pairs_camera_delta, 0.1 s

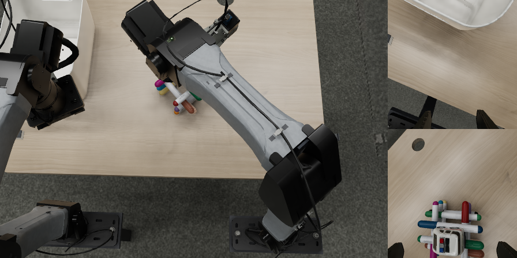R 13 -146 735, 28 -24 93, 67 74 -1, 91. L -266 -39 732, -9 15 99, 90 -41 14, 45. Camera 855, 0 -31 -95

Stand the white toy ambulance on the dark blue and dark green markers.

R: position x=+63 y=+33 z=+6 rotation rx=-16.3 ry=-6.7 rz=-9.7 grip=+1 | L: position x=+0 y=+0 z=+0 rotation rx=+0.1 ry=+0.0 rz=+0.0 grip=+1
